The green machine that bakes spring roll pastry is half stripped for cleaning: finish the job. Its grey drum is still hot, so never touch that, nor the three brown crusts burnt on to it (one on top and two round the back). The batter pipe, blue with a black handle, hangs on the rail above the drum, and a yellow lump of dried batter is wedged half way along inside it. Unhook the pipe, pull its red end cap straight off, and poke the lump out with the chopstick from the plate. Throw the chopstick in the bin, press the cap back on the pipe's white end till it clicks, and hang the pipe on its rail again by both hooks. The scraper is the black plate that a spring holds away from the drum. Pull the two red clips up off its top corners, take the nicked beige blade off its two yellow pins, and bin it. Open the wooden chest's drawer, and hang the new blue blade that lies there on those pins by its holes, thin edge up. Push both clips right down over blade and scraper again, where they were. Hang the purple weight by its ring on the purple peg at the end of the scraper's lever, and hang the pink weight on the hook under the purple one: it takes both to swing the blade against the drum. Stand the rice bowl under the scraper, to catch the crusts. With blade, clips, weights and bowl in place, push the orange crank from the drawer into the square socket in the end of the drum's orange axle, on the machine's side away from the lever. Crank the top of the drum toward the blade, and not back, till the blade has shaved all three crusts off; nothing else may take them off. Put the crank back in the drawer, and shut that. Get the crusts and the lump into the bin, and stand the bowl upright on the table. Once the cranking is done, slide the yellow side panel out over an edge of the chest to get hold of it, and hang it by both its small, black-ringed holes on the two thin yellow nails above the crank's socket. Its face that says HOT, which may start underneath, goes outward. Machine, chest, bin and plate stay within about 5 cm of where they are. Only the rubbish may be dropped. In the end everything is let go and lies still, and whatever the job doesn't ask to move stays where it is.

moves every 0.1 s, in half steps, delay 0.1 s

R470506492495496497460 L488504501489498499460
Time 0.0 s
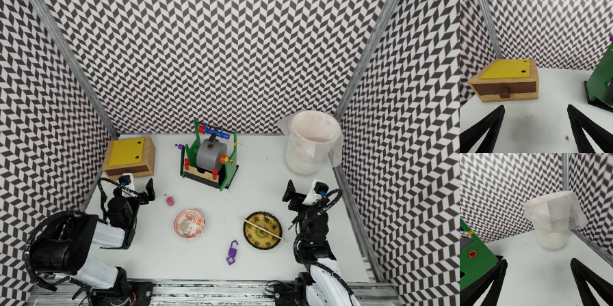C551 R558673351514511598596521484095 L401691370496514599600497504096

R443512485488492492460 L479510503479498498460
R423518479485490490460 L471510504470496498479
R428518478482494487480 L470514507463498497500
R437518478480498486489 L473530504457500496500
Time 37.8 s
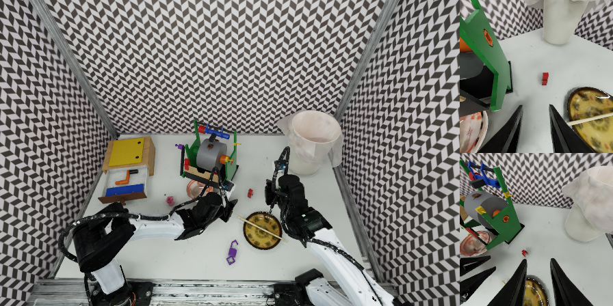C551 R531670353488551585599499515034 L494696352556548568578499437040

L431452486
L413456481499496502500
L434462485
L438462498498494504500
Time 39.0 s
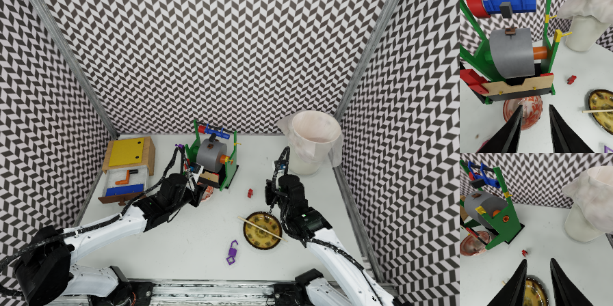C551 R531670353488551585599499515034 L464678362543552574587500450040

L451464531491494504500
L448458541491492504500
L455460536494492504500
L464474527491494504500
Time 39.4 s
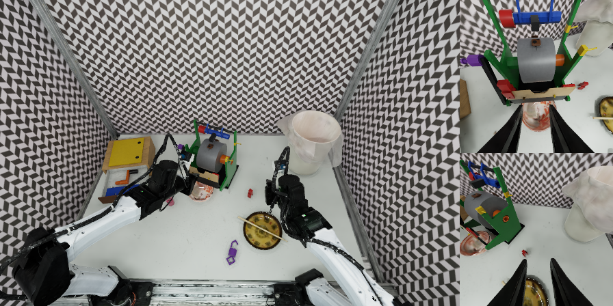C551 R531670353488551585599499515034 L458674368539554575589500454040

L469488518488496505500
L469486518491496504500
L471482517494496504500
L479480512495496502500
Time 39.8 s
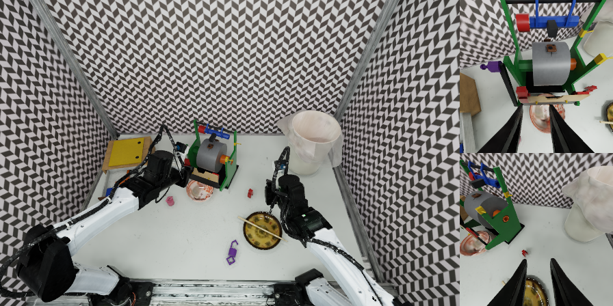C551 R531670353488551585599499515034 L453672373535557574591500457040

L482482509
L483482507496498500500
L483484507496498500500
L484482510497498501500
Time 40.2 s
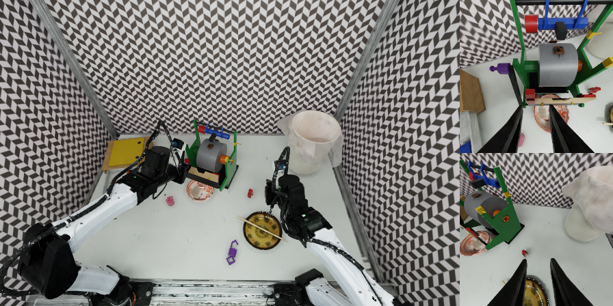C551 R531670353488551585599499515034 L450671375533559574591500459040

L487480509497498501500
L488482505
L493484501
L495486497
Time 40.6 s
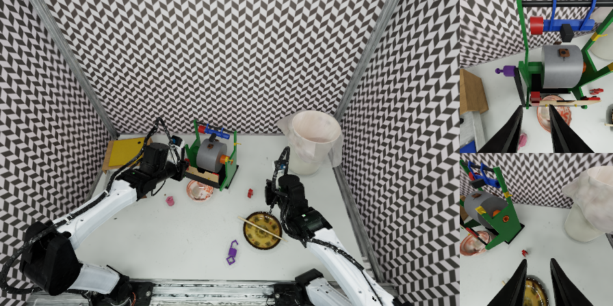C551 R531670353488551585599499515034 L449670377532560573592500460040

L495488497
L495486497
L496486498
L496486498
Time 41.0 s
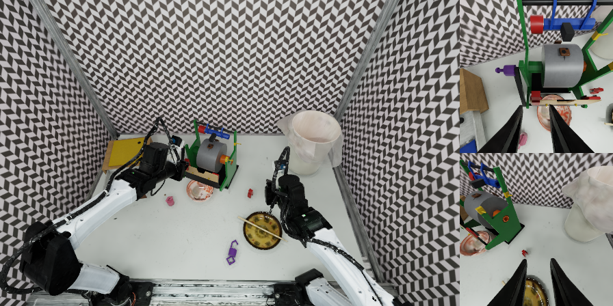C551 R531670353488551585599499515035 L449670376532561573592500460040

L498486499
L498490499
L498492499
L498494499
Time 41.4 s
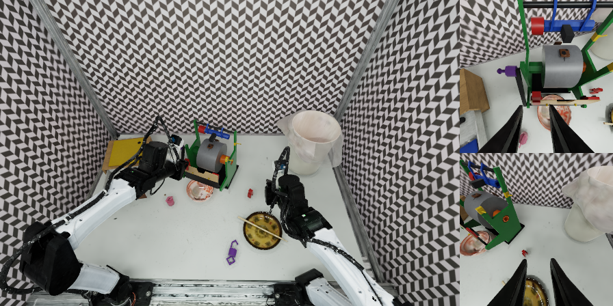C551 R531670353488551585599499515035 L448669376532561572592500460040

L498494499
L498492499
L501492498
L501494498
L501494498
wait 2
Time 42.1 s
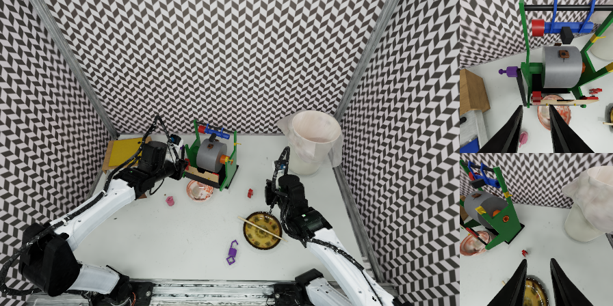C551 R531670353488551585599499515035 L448669376532561573592499460040

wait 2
L504510509
L508520520
L512528526
L513534531
L512534529
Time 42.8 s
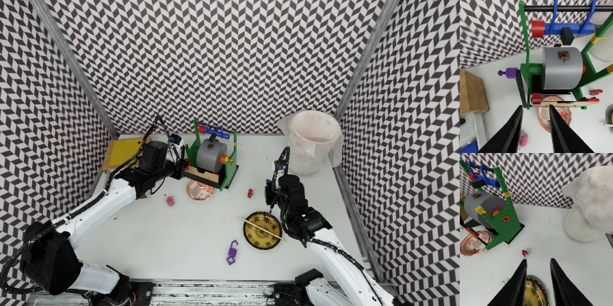C551 R531670353488551585599499515035 L449670378532560573592499460040

L509524522
L509518522
L509520522
L508526524
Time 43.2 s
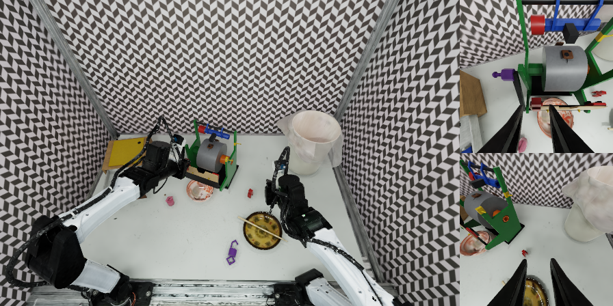C551 R531670353488551585599499515035 L450672379532560573592499460040

L508528524
L509524522
L506520519
L505516516
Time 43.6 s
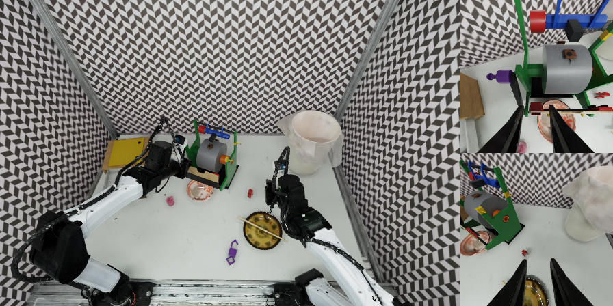C551 R531670353488551585599499515035 L451674381532561573592499460040

L504512515
L503512513
L503514513
L503516513
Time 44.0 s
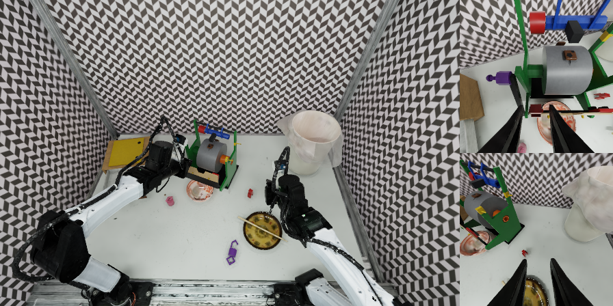C551 R531670353488551585599499515035 L451674382532560573592499460040

L502514510
L502508505
hold
hold
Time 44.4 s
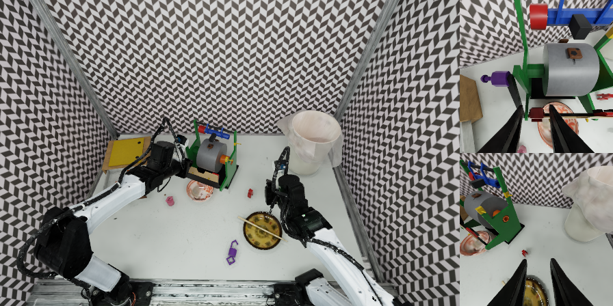C551 R531670353488551585599499515035 L451676383532561573592500460040

hold
hold
hold
L498500499500500500460
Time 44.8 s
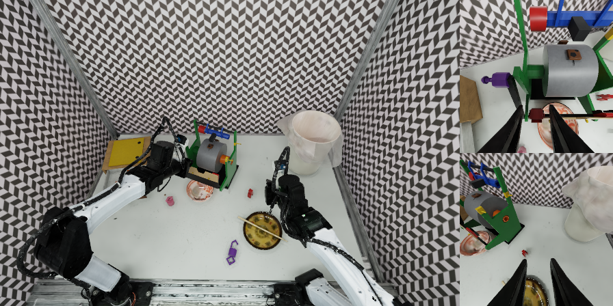C551 R531670353488551585599499515035 L451676383532560573592499460040

L498500499500500500460
L498500499500500500482
L498500499500500500486
L498500499500500500486
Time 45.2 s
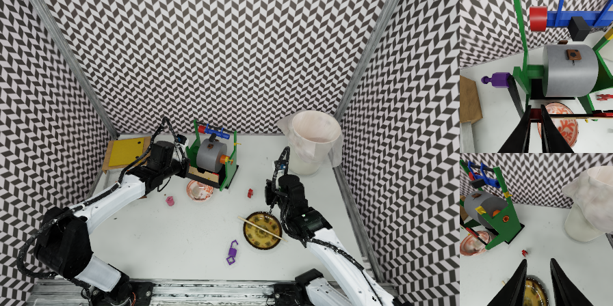C551 R531670353488551585599499515035 L451676383532560573592499460016

L498500499500500500486
R478508500501498485500 L500488500
R455514500502498470500 L499478502
R436518502504498457500 L501462503
R439510505509500451500 L502452505
R449494512514506449500 L491438496
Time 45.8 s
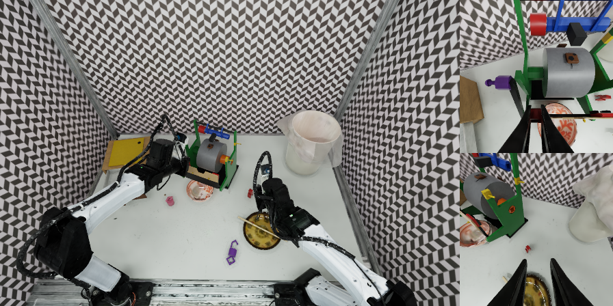C551 R522676351491555583597485521035 L451673384532560573592499460016

R452482516519506449500 L478430482502496501490
R453478517519506454500 L449464468499492502490
R460482513518506455500 L425486458502488501490
R471480512516508463500 L423502461503486499490
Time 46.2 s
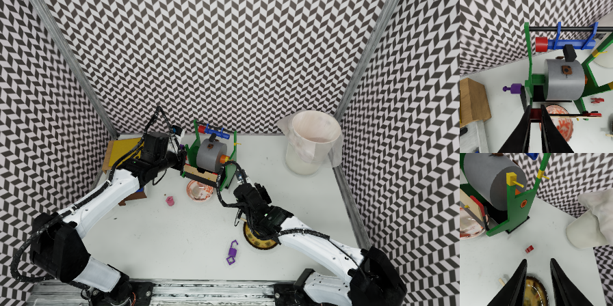C551 R511679352504553585587457523035 L446663383531557576593500463016

R470480512514506467500 L436540486502486501490
R470482512513506469500 L455558513504488500490
R464486509512504468500 L460570531507488499490
R475488505510504476500 L471554526505492498490
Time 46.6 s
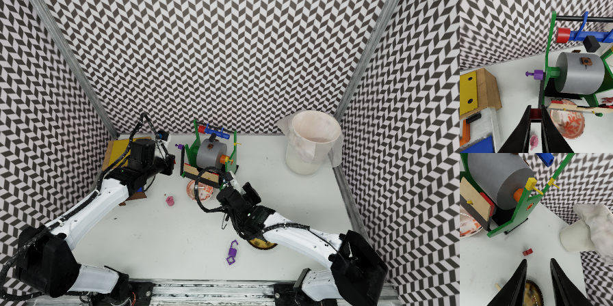C551 R506679353511548587580443521035 L437668381525557578595500469016

R476488504511504474500 L473552531508492497490
R473490504510504471500 L473552536511492496490
R462492505510502467500 L466566541511490496490
R471494504507502472500 L474556529507492499490
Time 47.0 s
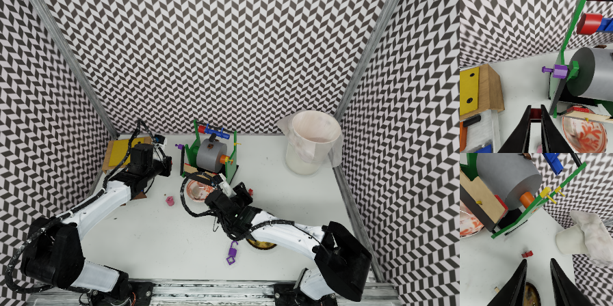C551 R500680353516544588572433520035 L431677387521554581597500475016

R475494501505502471500 L481554533507492499490
R472492502507502468500 L484548541510494498490
R462496501507502463500 L478562552511492496490
R473498500506502470500 L480556535505492498490
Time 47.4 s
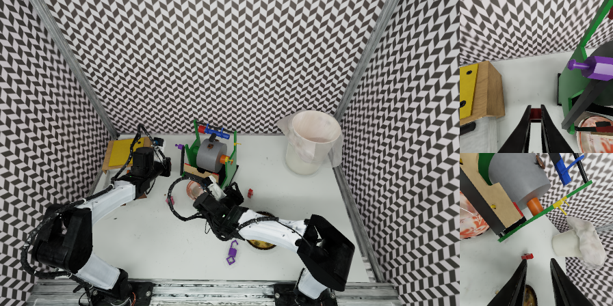C551 R494680354520540590562424519035 L427685393518552584598500479016

R475500501505502469500 L489554535505494498490
R474496503505502467500 L496548543508496497490
R460496504507502463500 L494558557508494497490
R469500500506500470500 L493544546505494498490
